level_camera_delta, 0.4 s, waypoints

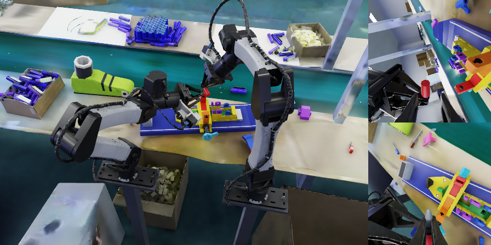R 74 775 875, -53 84 11, 79 44 42, 9. L 52 786 830, 88 24 41, -30 95 9, 34. Camera 970, 0 74 67, 100 0 0

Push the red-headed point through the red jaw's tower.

R500500500500500500491 L527500517501497497501
